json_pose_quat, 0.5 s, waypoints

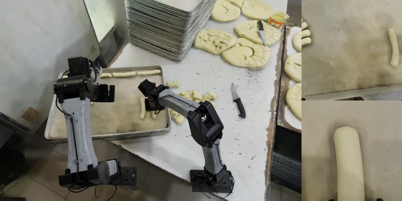R 355 48 72, 30 3 -95, 11 -99 1, 44. L 273 269 318, 48 -1 -88, 0 -100 1, 95. Camera -99 45 894, 52 3 -86, 3 -100 -1
{"right": {"position": [0.355, 0.048, 0.072], "rotation": [0.005, -0.987, -0.056, -0.152], "gripper": 0.044}, "left": {"position": [0.273, 0.269, 0.318], "rotation": [0.007, 0.969, 0.000, 0.248], "gripper": 0.095}}

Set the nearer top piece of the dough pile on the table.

{"right": {"position": [0.351, -0.014, 0.135], "rotation": [-0.005, -0.985, 0.109, -0.131], "gripper": 0.074}}
